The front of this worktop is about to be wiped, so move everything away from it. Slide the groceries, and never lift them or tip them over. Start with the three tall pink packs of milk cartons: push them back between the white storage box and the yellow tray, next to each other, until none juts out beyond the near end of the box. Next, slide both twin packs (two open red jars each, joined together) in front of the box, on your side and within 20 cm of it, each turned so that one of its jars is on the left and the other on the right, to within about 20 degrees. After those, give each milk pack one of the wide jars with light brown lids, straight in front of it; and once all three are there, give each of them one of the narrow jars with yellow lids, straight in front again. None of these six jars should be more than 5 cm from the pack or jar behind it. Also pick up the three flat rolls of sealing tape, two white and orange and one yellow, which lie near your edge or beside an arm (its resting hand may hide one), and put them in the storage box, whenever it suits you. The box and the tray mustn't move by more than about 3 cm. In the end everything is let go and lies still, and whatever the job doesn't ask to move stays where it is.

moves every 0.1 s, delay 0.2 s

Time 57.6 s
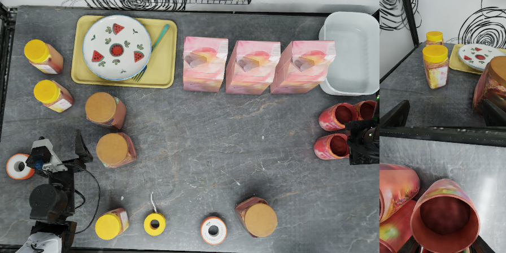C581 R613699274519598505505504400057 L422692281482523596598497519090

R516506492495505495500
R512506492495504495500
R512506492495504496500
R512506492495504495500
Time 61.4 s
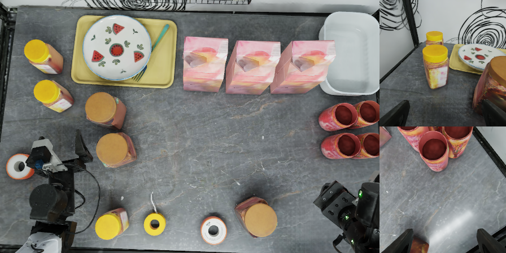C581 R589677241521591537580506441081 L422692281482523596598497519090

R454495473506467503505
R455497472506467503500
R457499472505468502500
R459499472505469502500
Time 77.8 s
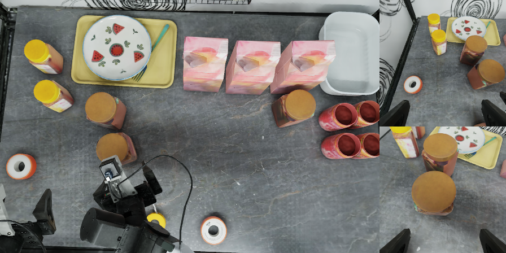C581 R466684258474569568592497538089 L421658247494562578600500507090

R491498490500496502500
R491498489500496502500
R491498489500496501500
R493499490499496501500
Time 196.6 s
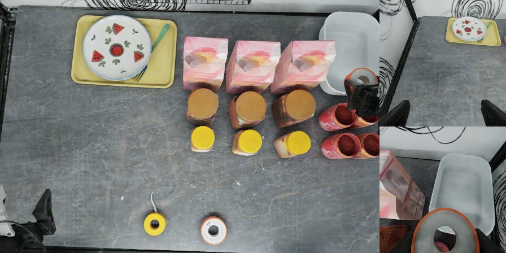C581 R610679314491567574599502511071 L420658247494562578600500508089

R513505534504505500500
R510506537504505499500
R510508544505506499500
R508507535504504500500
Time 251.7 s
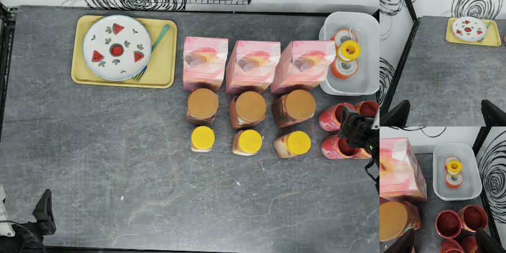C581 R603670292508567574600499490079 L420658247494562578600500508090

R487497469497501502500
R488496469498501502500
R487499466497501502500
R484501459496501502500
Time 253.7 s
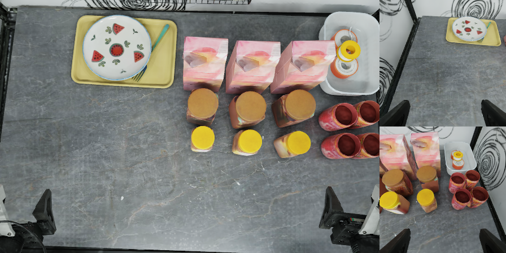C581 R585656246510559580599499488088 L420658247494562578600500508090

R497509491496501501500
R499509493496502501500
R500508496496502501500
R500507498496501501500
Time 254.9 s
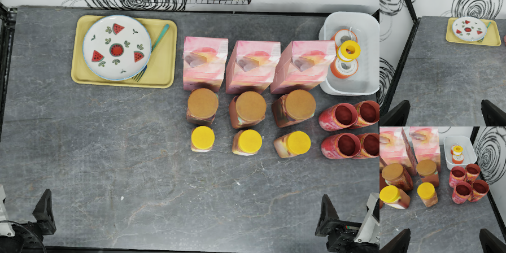C581 R584658242510562578599500487088 L420658247494562578600500508090

R500498500
R500498500
R500498500
R500498500
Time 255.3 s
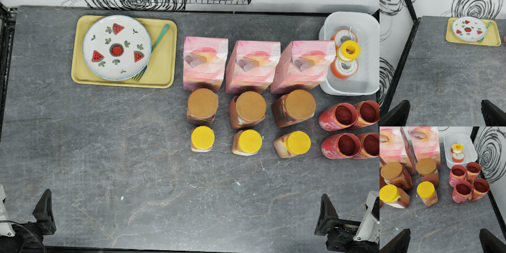C581 R584659242510563577599500487088 L420658247494562578600500508090

R500498500
R500498500
R500498500
R500498500
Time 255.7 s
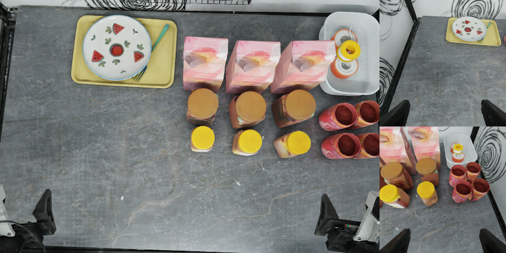C581 R584659242510563577599500487088 L420658247494562578600500508090

R500498500
R500498500
R500498500
R500498500
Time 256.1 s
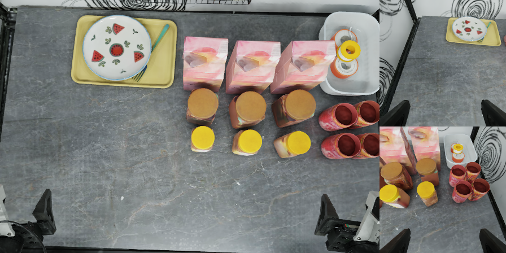C581 R584659242510563577599500487088 L420658247494562578600500508090

R500498500
R500498500
hold
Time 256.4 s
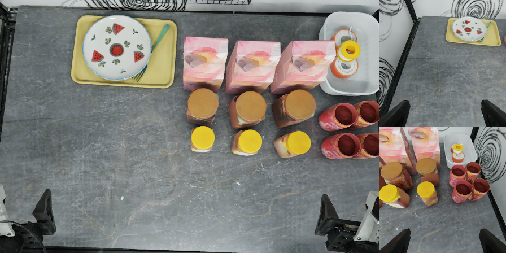C581 R584659242510563577599500487088 L420658247494562578600500508090

done
